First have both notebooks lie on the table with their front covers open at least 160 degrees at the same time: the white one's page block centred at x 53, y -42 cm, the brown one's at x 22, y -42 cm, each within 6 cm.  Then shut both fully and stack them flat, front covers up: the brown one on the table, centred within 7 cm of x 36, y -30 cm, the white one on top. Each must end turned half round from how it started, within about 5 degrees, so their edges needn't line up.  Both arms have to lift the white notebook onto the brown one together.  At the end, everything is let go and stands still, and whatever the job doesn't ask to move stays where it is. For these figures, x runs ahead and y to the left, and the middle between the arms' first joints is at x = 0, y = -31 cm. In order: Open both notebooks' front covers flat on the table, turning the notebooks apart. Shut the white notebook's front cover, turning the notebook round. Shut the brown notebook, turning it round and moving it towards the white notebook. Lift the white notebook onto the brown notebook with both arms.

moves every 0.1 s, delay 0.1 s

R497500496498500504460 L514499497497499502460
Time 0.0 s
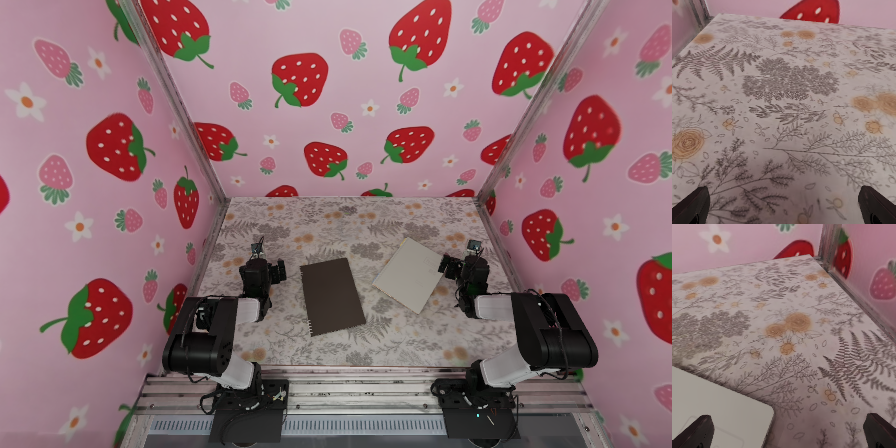C551 R604707374527543586595500470096 L434709373487548586599500515096

R494500492495500509460 L529498493494498503460
R492499490494501512460 L539495491492497504462
R491495489494501514473 L537488493493494505482
R490496490493502515483 L531487493493491506491
R490497490492502516500 L528491490492490506500
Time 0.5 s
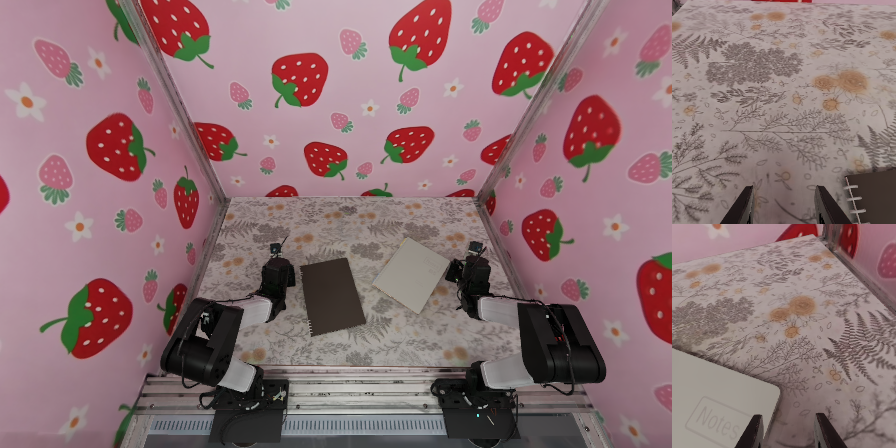C551 R601707370521553582594510469030 L453709370488556582599506511039

R489498489492502516500 L528495487491489507500
R489499488491501517500 L528497486490489508500
R489500488492501516500 L528501486490489508500
R489500488492501516500 L526505485489489509500
R489501488492502516500 L525506484489489509500
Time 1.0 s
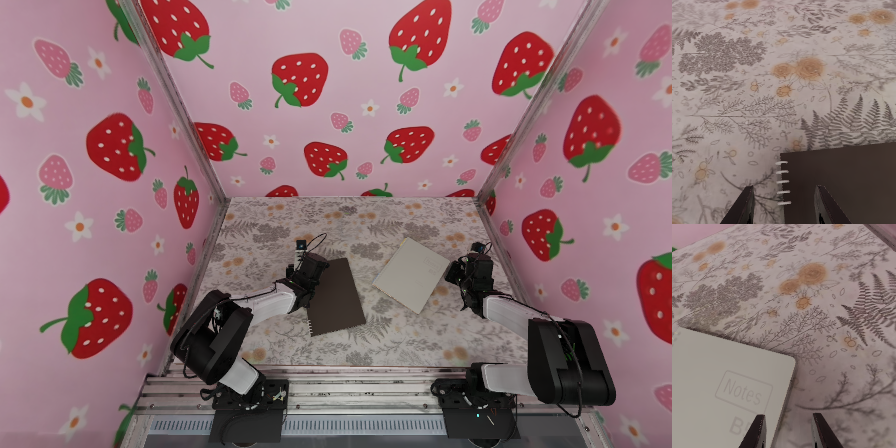C551 R597708366512564576591523466030 L469707367481563575598513514039

R489500489492502516500 L526505484490490509500
R490499489493502516500 L527505484490490510500
R490499489493502517500 L527505483490491510500
R489499489493502516500 L525506483490491511500
R488499490493501516500 L525505482490491511500
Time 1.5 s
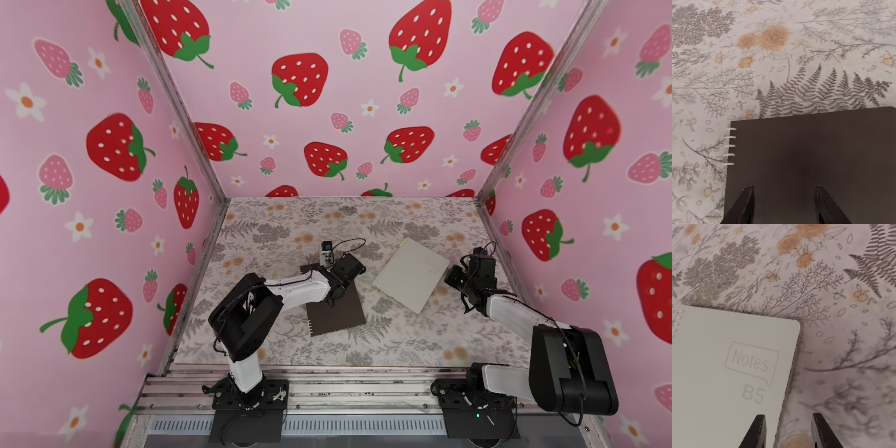C551 R594712361501573568585535461030 L486710362474571565596521516039

R487498490493501516500 L525505482490492511500
R489497490494501516500 L524504483491492512500
R488497490494502516500 L524504482490493512500
R488496491494501516500 L525504482490493512500
R488496492494501515500 L522504481489494512500
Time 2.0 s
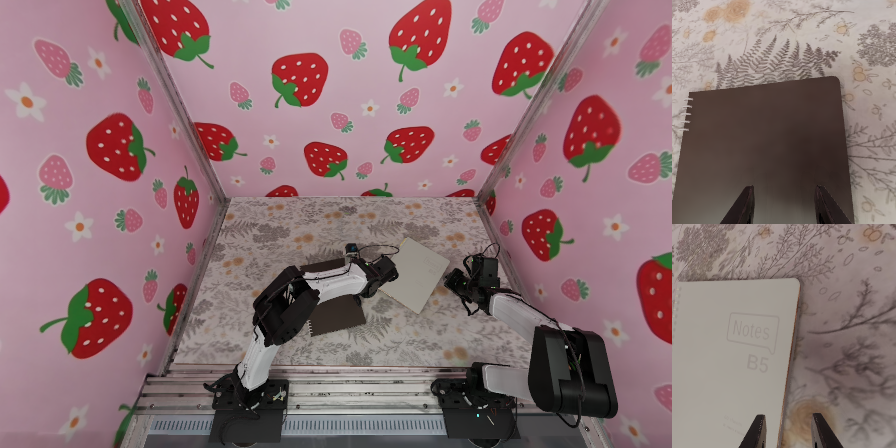C551 R590714356488579561577546455030 L504712359466575556594528520039

R491494495496501512500 L510503482491495511500
R492495495496501510500 L504503482491496511500
R493496496497501509500 L501502484492496510500
R494495497497501509500 L506502487492497509500
R495495498498501508500 L505502487493498509500
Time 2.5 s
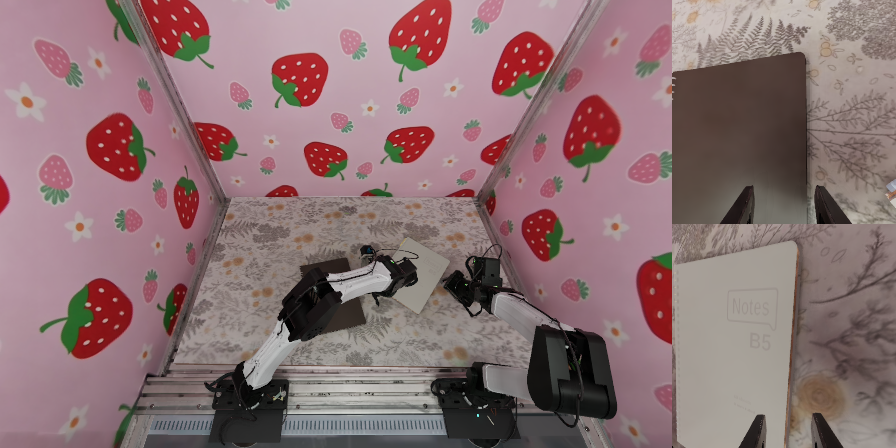C551 R587715353479580557570552452030 L513714356460577549592534521039

R495495498498500507500 L502502487493498509500
R495495499498500505500 L499502487494498509500
R496496499498500505500 L497501489495498509500
R497496500499500504500 L497501489495499509500
R497496500499500504500 L498501490495499508500
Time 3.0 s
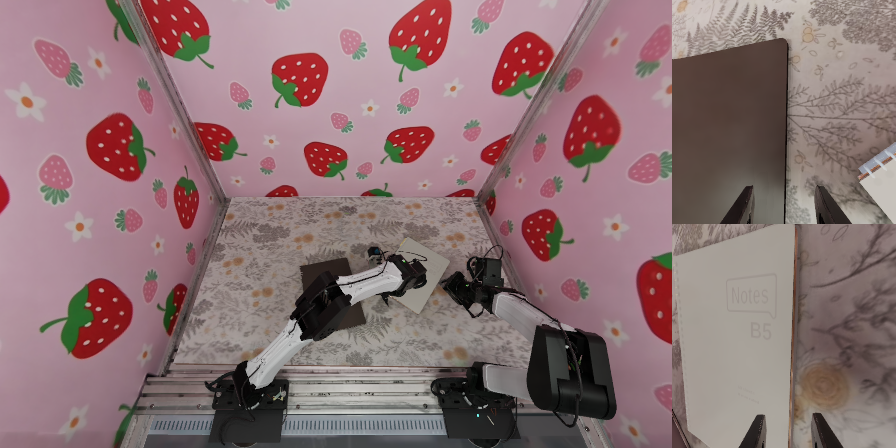C551 R586715352475580555567555450030 L517714354458578546591537521039

R497496500498500504500 L498501490495499508500
R498496500498501503500 L495501491496499508500
R499496501499501503500 L492500492496500508500
R500496501 L490500492497500507500
R500496502 L491500493497500507500
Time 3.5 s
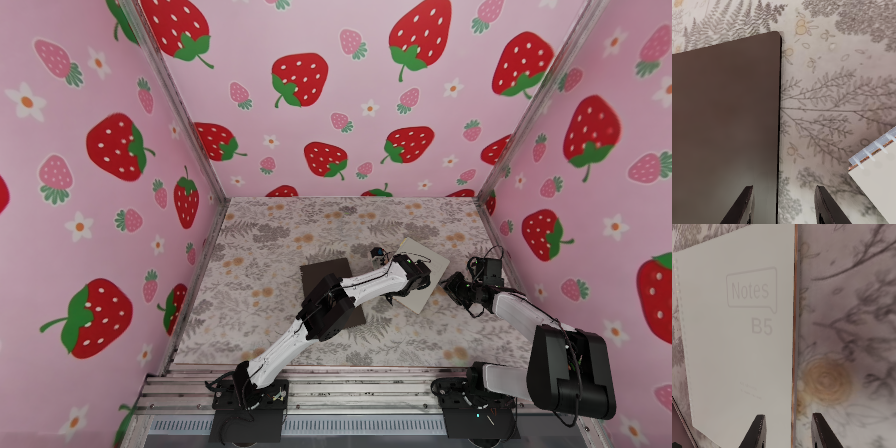C551 R585715352473580554565556449030 L519715353456579544590538521039

R500496502 L492500494498500506500
R499497502 L492500494498500506500
R499497502 L492500494498500506500
R500497502 L492500494498500506500
R500497502 L492500494498500506500
R500497502 L493500495498500506500
R500497502 L494500496499500505500
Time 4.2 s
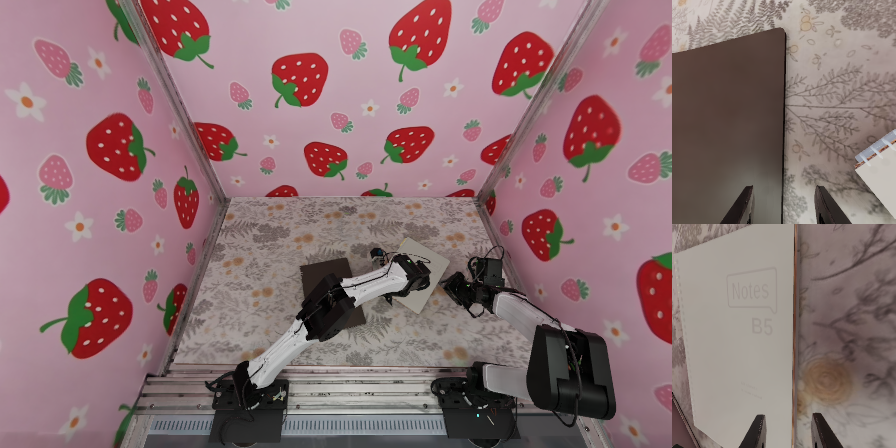C551 R585715352473580554565557449030 L518715352454578542589542520039

R500497502 L497500499499500503500
R500497502 L498499500
R499497501 L499498501
hold
hold
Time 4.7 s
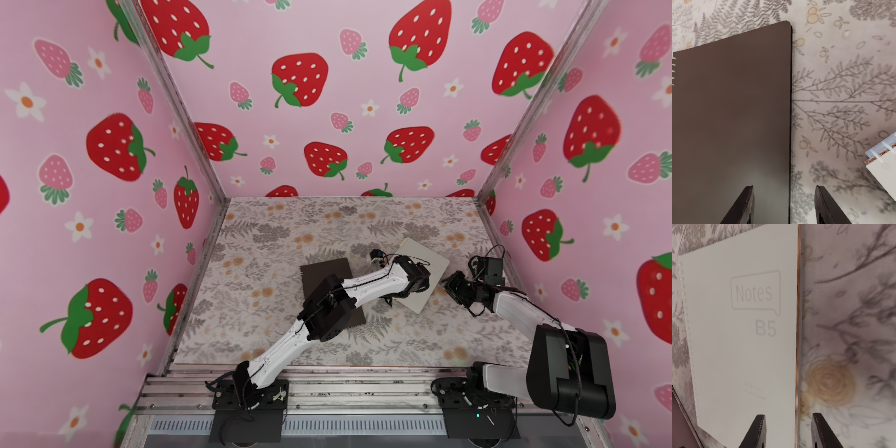C551 R585714352472579554564557449030 L517715352452578542588543520039

hold
hold
hold
hold
hold
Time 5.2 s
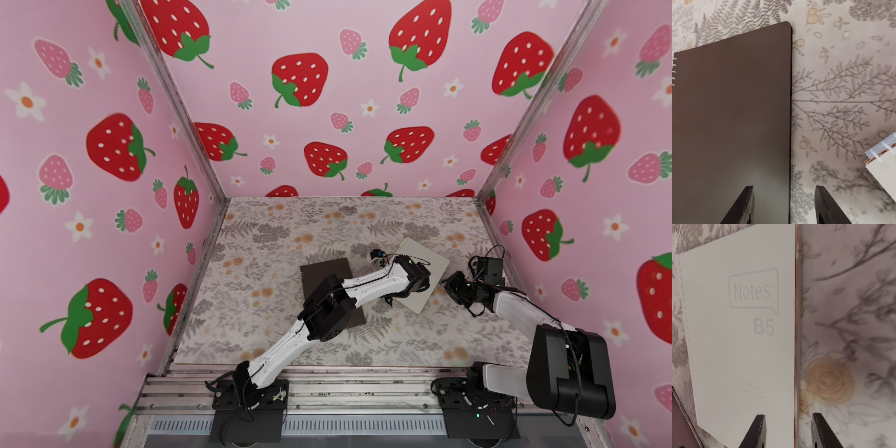C551 R585715352472580554564557449030 L517715352452577541588544520039

R495502501 L493503502
R490505501 L488507503
R488510501 L484511503
R488514501 L486505506503501498500
R493515498 L493493510505501494500
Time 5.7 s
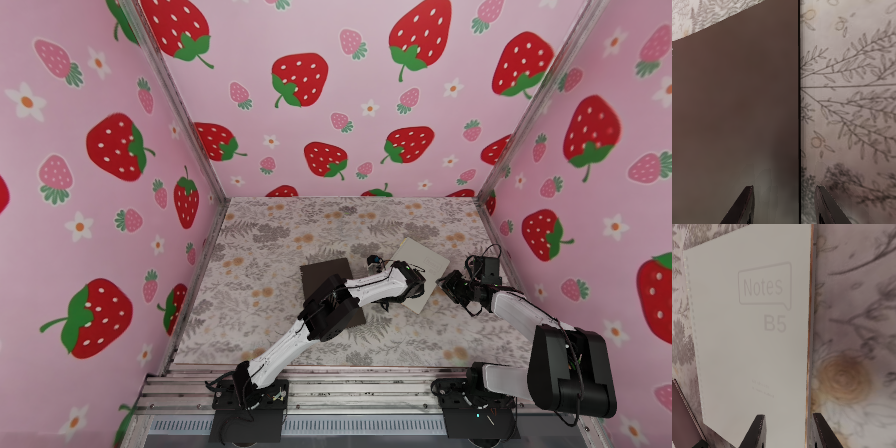C551 R582715353470578555564559450030 L512722349447575539585550518039

R498517497 L499491512505501493500
R501516498 L502495512505501494500
R501518498 L502498510504501495500
R501517497 L500498507503501496500
R501515497 L500501506503500496500
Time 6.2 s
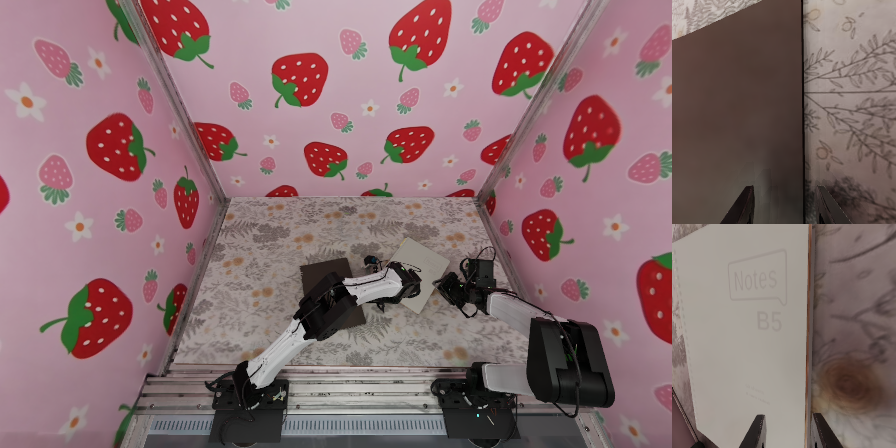C551 R581719353471579554563559449030 L512722351450576541586547518039

R500514497 L500503506503500496500
R500515496 L501505506502500496500
R500516496 L501508505502499496500
R500513496 L501508505501499497500
R500510496 L501508504501499496500
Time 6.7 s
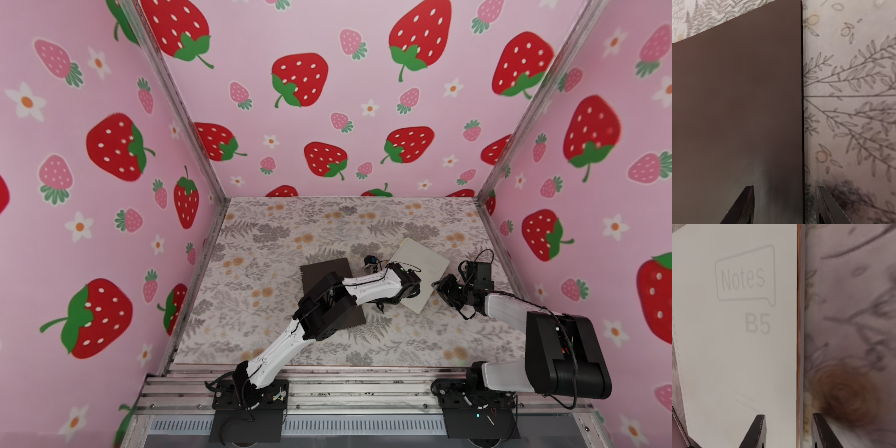C551 R581721353471579555563559449030 L512722351450576543587547518039

R500508496 L501508504501499496500
R500508495 L501507504501499496500
R500509494 L501508504500499496500
R500509494 L501508504500499496500
R500509494 L501507504500499496500
R500509494 L501508504500499496500
R500509494 L501508504500499496500
R500509494 L501508504500499496500
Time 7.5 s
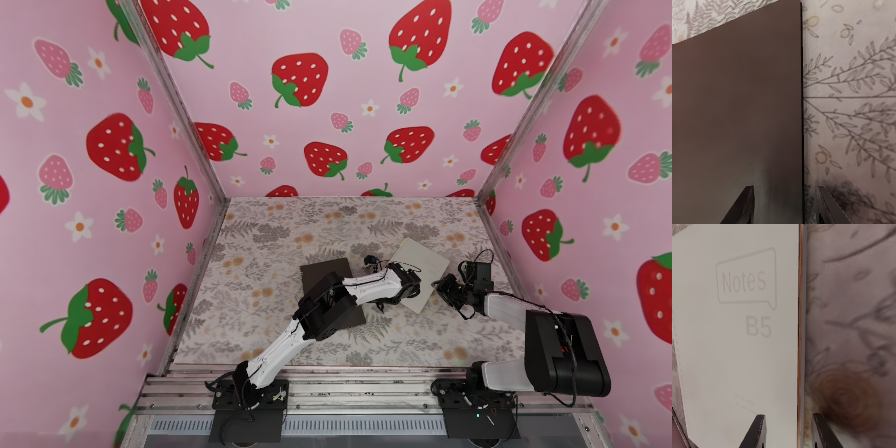C551 R581722354471578555563559450030 L512722351450575543587547518039

R500508495 L501507504500499496500
R500504497 L501508504500499496500
R500503498 L501507503500499497500
R500503498 L501507503500499497500
R500503498 L501507504500499497500
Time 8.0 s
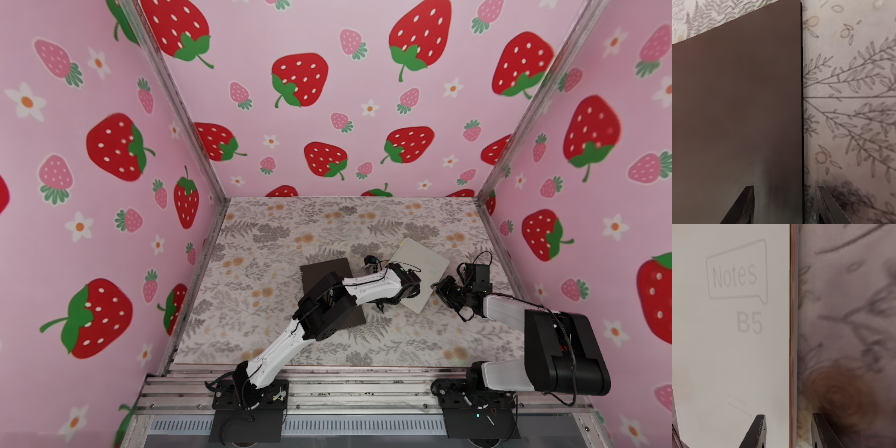C551 R581723353472579555564558449030 L512722351450576543587546518039

R497501500 L496504503500499497500
R493500503 L492500501500499497500
R492500504 L490501501500499497500
R493500505 L488500500
R495500506 L488500500
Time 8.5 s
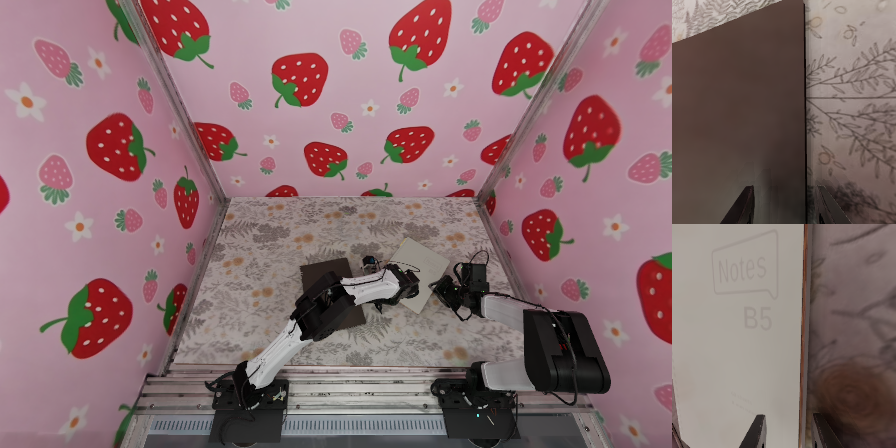C551 R579723354472579555564558450030 L510722351452576544588544519039

R496499505 L488500500
R496496505 L488497499
R496493505500501501500 L488493499
R496490505501500502500 L488491498
R496487506502500503500 L489488498
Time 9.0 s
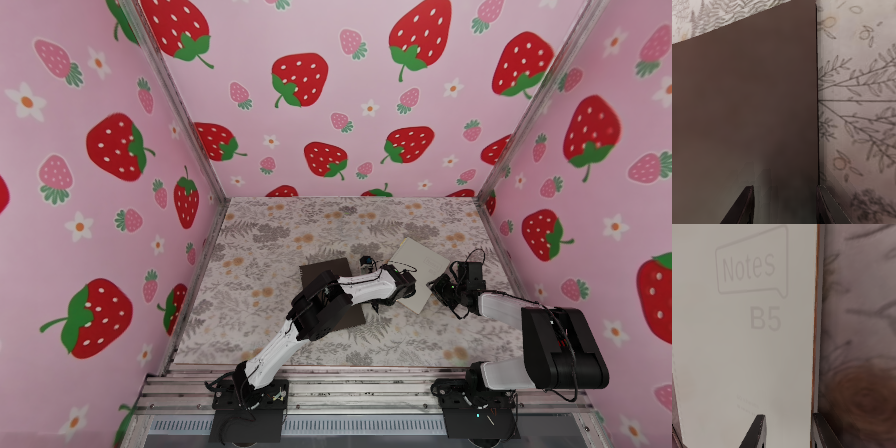C551 R578723354473579554564557449030 L508722351452576544588544519039

R495484507502500503500 L488485498
R493481508503499504500 L489482498
R492478509504499504500 L489479498
R491476510506499505500 L490477498
R491475511506499505500 L489476498
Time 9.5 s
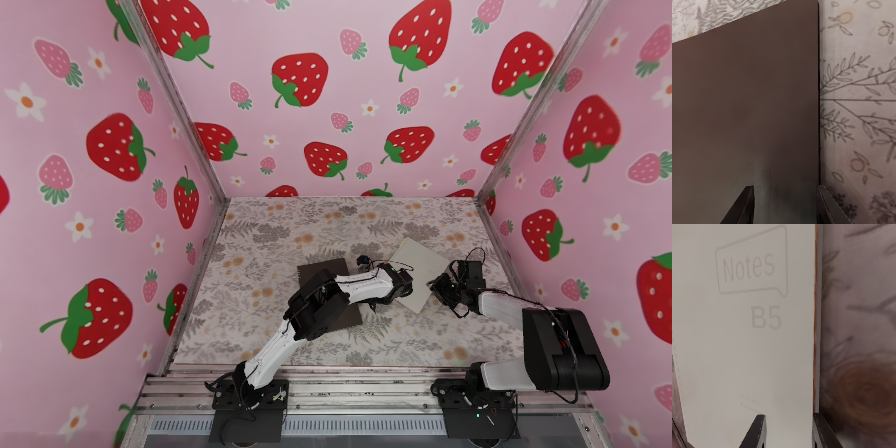C551 R577721354472579554562558447030 L506721351452576543588544519039

R491475512506498505500 L488476498
R486469515506498505500 L486475497
R482463518506498505500 L485475497
R479458520507498505500 L484473496
R480458520506499504500 L484472496
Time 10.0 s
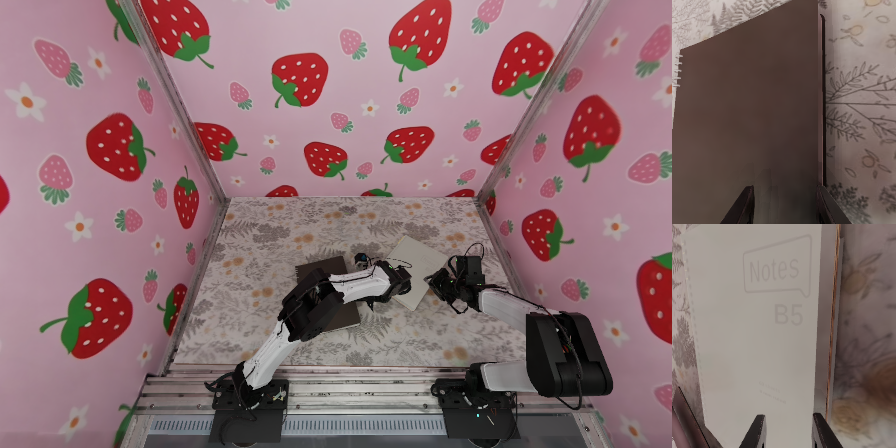C551 R572713359468576557561562451030 L504716350453577543588543519039

R482462517504500504500 L484471496
R483464516503501503500 L482470496
R483466515502501502500 L480468495
R483467515 L477466494
R483470516 L474465493497499499500
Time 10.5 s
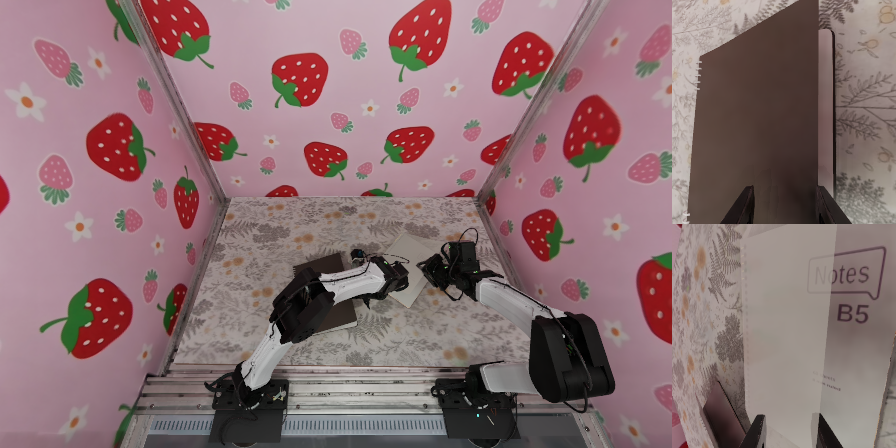C551 R565702365465573559560566454030 L500709350453577543588543519039

R485475518 L470465493495498496500
R491486512 L468467492492497495500
R497493506 L468470491491497494500
R501497501 L470473489490497494500
R501496502 L470477487490498494500
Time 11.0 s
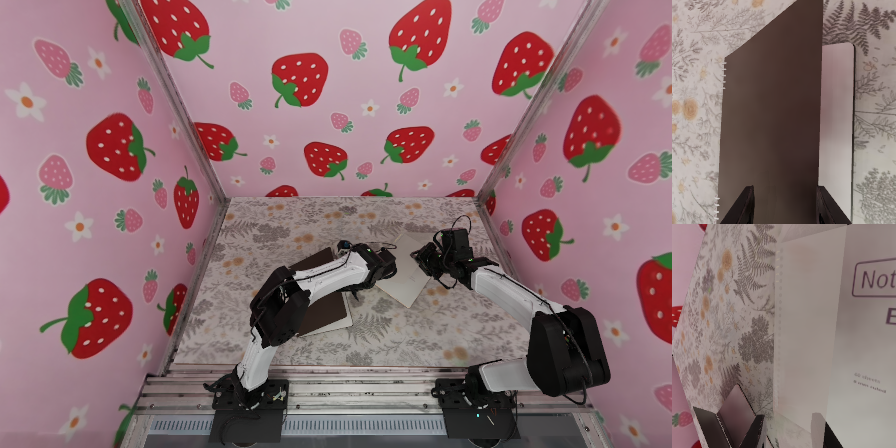C551 R561698369465573559559566453030 L491699349457583536590537521039

R501495503 L470478487490498494500
R500494503 L470479486490498493500
R500494503 L470479487490498492500
R500494503 L471480486491499492500
R500494503 L473482487491499492500
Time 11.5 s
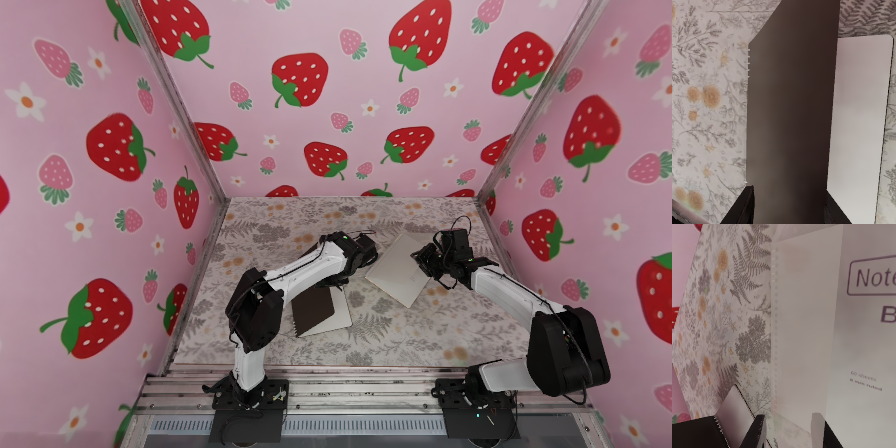C551 R561698368465573558559565453030 L479693347463590524592532523039

R500493503 L477485487492500493500
R500494503 L481487488493501494500
R500494503 L487491489495501496500
R500493504 L489491491496501496500
R500494504 L489492492497501496500
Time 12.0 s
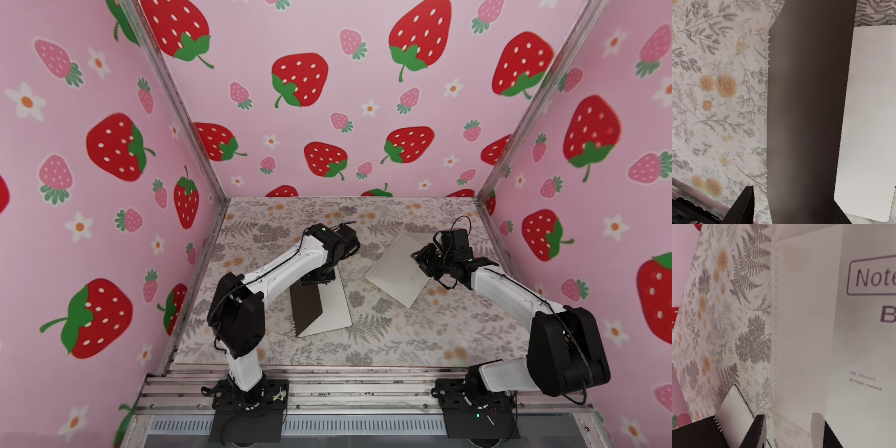C551 R561698368465574558559565453030 L474690345467593517593530521039

R500493504 L488491493498501496500
R500493504 L487491493498500496500
R500493504 L489490494498500495500
R500493504 L489491494498500496500
R500493504 L491492494499501496500
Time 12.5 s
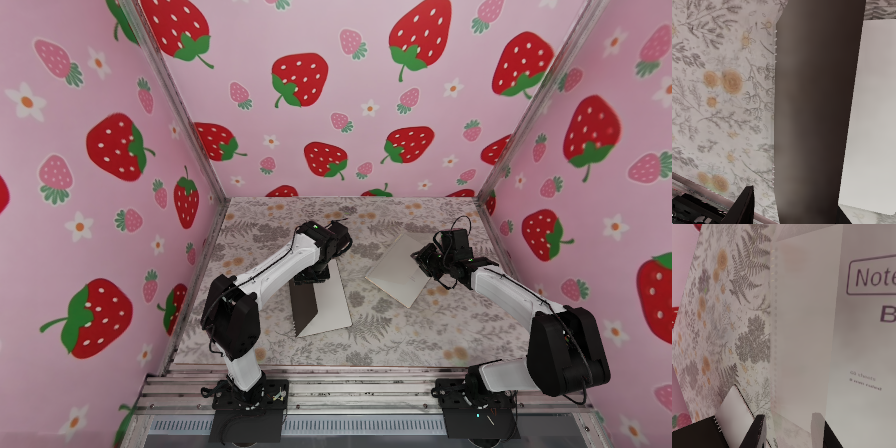C551 R561697369465574558559565453030 L470689345469594513594528522039

R500494503 L494493494500501497500
R500497502 L497493495500501497500
L498493496
L498493496
L497493496
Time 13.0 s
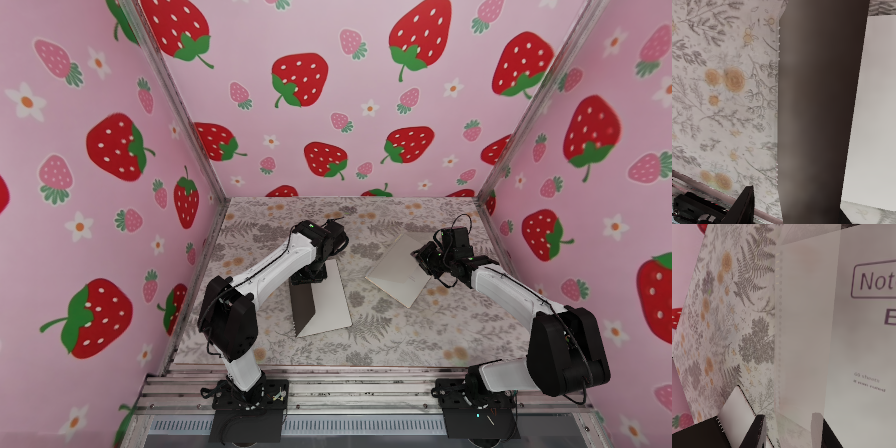C551 R561696369465573559559566453030 L469689344470595513594527521039

L497493496
L497493497
L497493497
L497493497
L498493496
L498493496
L498494497
L498495497
L498496497
L498496497
L498496497
L498496497
L498496497
L498496498
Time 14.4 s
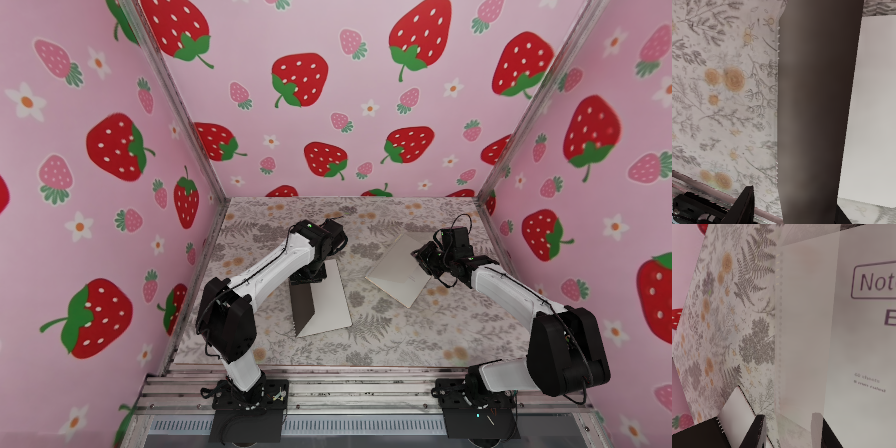C551 R561696369466573559559566453030 L469688344471595513594526521039

L499497498
hold
hold
hold
R500500500502503502470 L500500500500502502461
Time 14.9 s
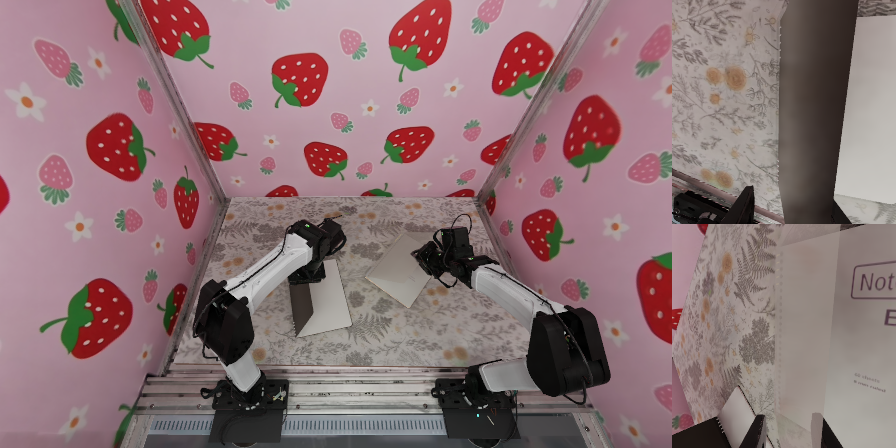C551 R561696369466573559559566453030 L469687344472595513595525521039

R500501500503505504470 L499500500499503503460
R500501500503504504489 L499499500500503503483
R503505496502503501500
R503504496
R503504496
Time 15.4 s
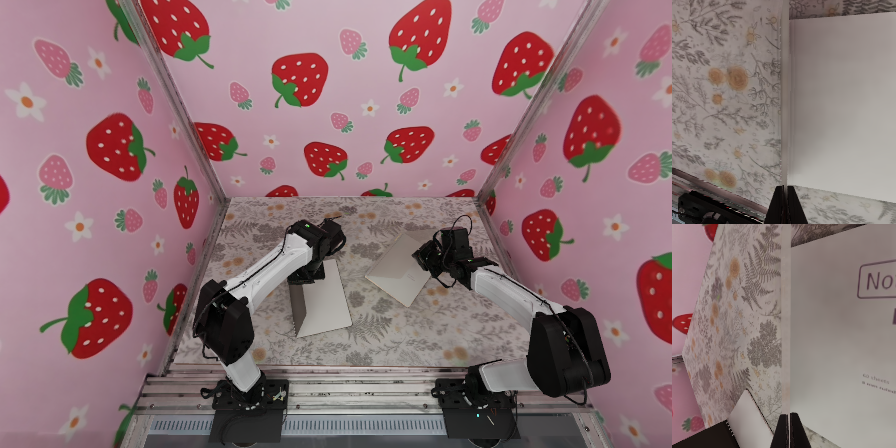C551 R560696370465570562555569453002 L468687343471595513595526519002

R499494506498495496498 L499496498502498497498
R496485516495489492498 L498492494503495493498
R492479522494483489498 L502490491503493490498
R490478522494479488498 L508489489504492488498
R490482514495476488498 L515492490504490488498
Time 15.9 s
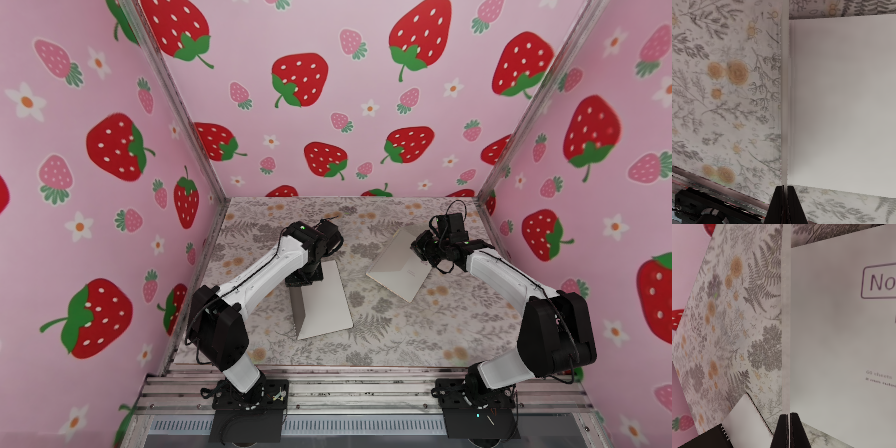C551 R558691378465577554565561454002 L468685340476596514595520522002

R490485510495475488498 L520495490504490489498
R490488506495474487498 L525497490504490490498
R490490504496474487498 L529498490504490491498
R489491501497474487498 L532497490504490491498
R489492499497473487498 L533497490504489492498
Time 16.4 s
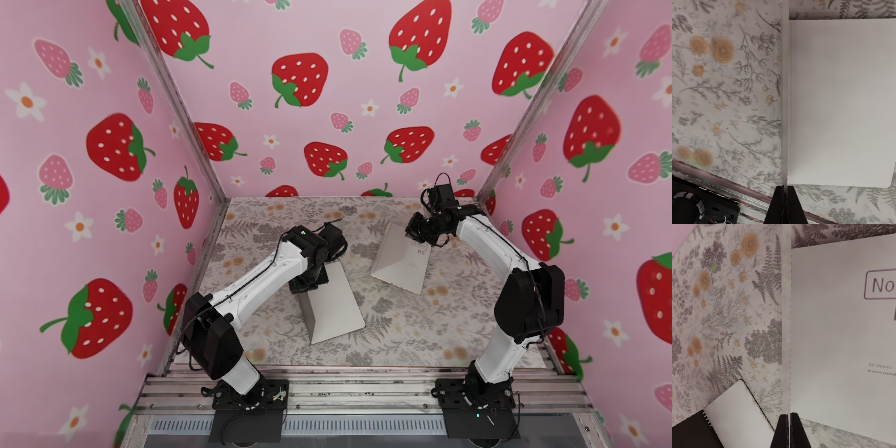C551 R554685385465586538583547471002 L474684335483597514594512531002

R489493497498473486498 L534497491504489492498
R489495497499474486498 L535496492504489492498
R488496495499474486498 L535496493504489492498
R489497496500475485498 L534498494504489492498
R489497496501475485498 L533499493504489493498
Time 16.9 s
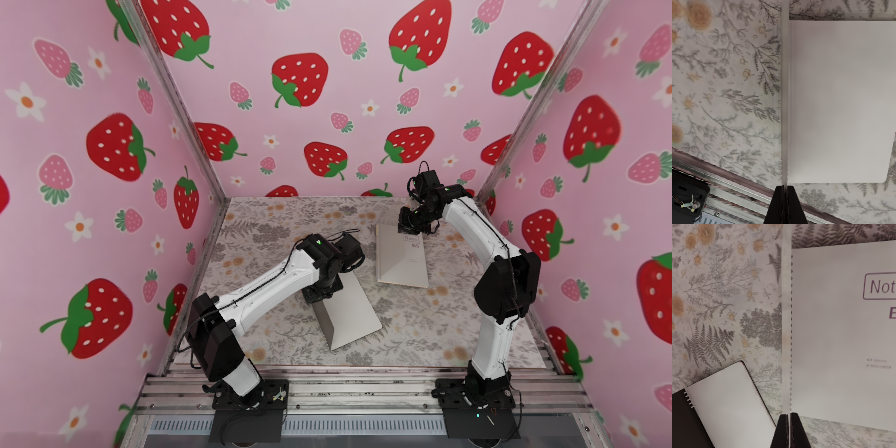C551 R547683386469591525594533496002 L484683329487598515592506540002

R489497496502475485498 L533499493505490493498
R489497495502475485498 L533498493505491492498
R488498495503475486498 L532498493505491492498
R488499494504475486498 L531498493505491492498
R488500494504475486498 L530498493505492491498
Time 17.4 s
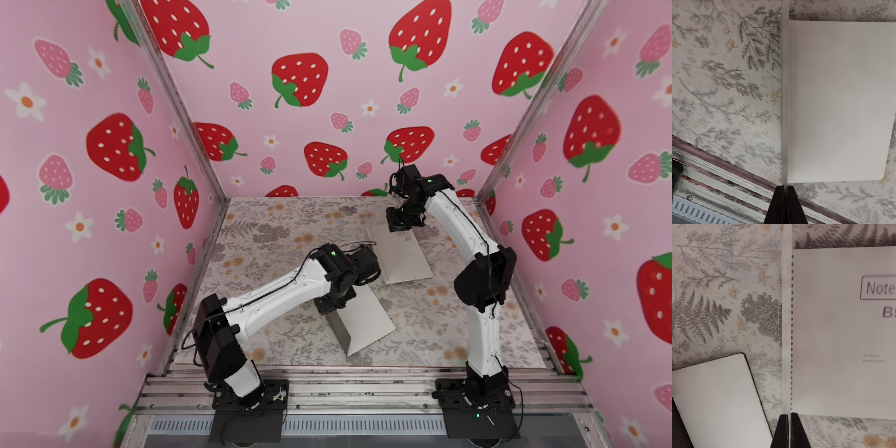C551 R539682385479596520595516527002 L493684322491598517588500547002

R487500494505475486498 L529499493506492491498
R487500496506476487498 L528499492506493491498
R488501495507476487498 L528499491506493491498
R488501496508476488498 L526500490506494491498
R489502498509476488498 L526502489507494490498
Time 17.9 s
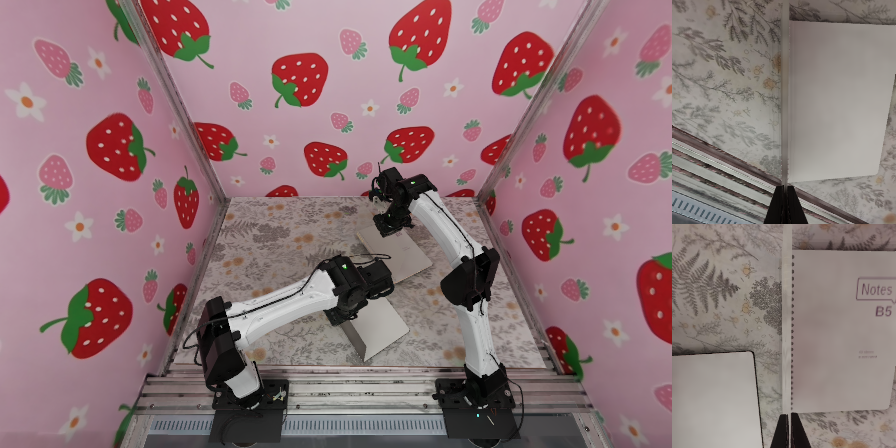C551 R533682382487597520586501552002 L500684317496598520586493551002

R489503500509476489498 L527503488508494490498
R491505502510476490498 L530502486510494488498
R492504501510477492498 L531500488510494486498
R495500500508481494498 L526498493510495487498
R497497500507484496498 L524499497509495488498
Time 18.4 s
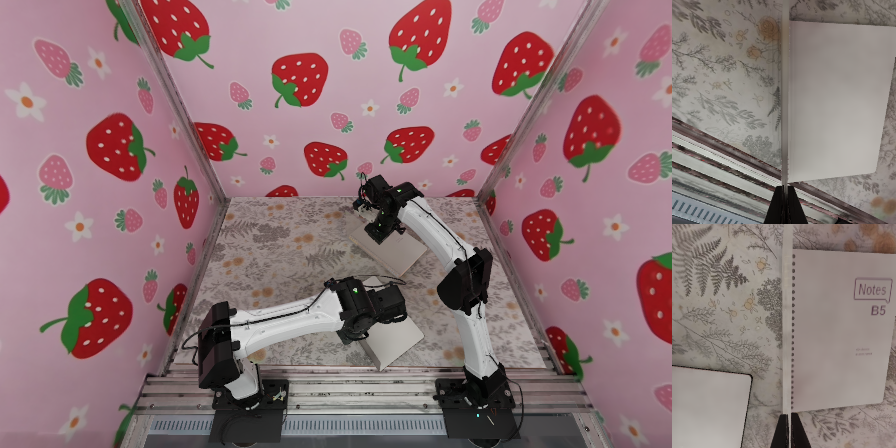C551 R529686382493596526569486571002 L508687309504597525583483552002

R497498501506487497498 L523499499509495489498
R498498500505488498498 L522501499509496490498
R497499500504490499498 L521501500508497491498
R497499500504491499498 L519501501507497492498
R497500500503491499498 L517502502507497493498
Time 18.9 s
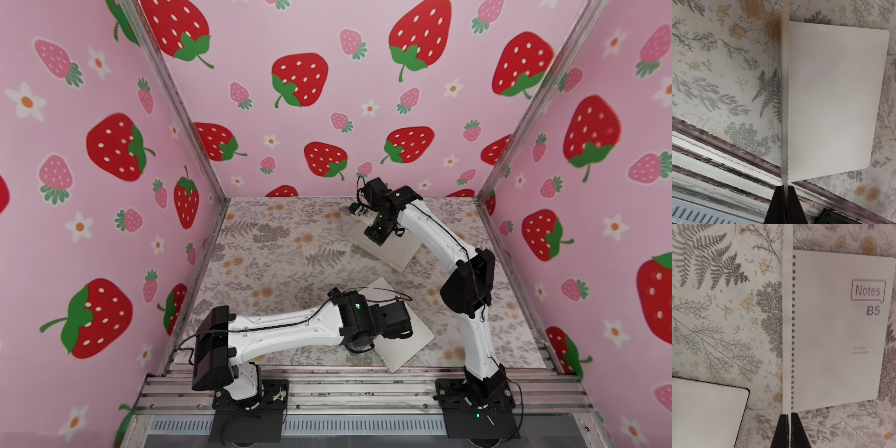C551 R528686382494595530561480577002 L512687306510595530581475553002

R496500500503492499498 L517502501507498493498
R496501499502492500498 L516502501506498493498
R496501498502493500498 L515502501506498494498
R497500498501494500498 L512502502505498495498
R498500498501495500498 L510501503504499496498
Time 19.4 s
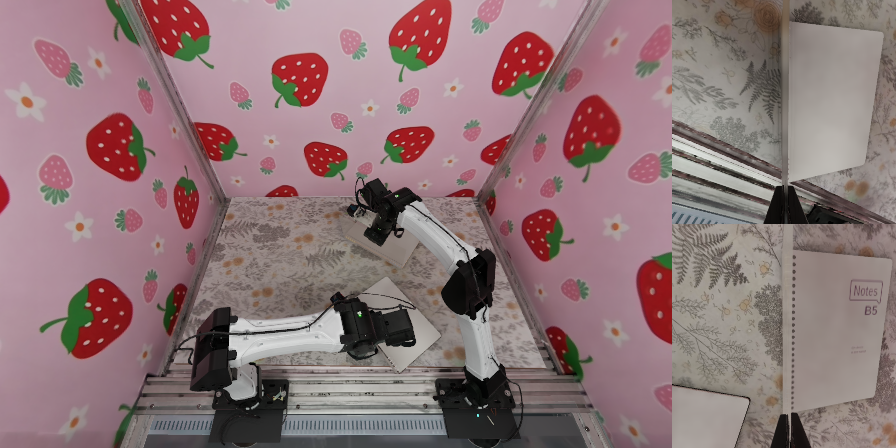C551 R528687383494594532556477579002 L515688304514593533579469553002

R498500498501496501498 L509501504504499497498
R498500497500496501498 L508501504504499497498
R498500497500496501498 L508501504503499497498
R498500497500497501498 L508501504503499497498
R498500497500497501498 L507501504503499498498
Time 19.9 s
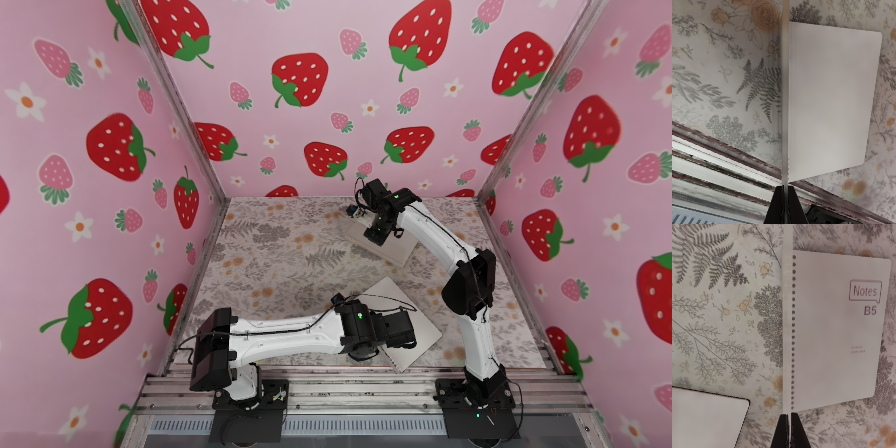C551 R528687383494594533555476580002 L515688304515593534578468553002

R499500497500497501498 L507501504503499498498
R499500497500497501498 L507500504503499498498
R499500497500497501498 L507501504503499498498
R499500497500497501498 L507501504503499498498
R499500497500497501498 L507501504503499498498
R499500498 L507501504503499498498
R499500499 L507501504503499498498
L507501504503499498498
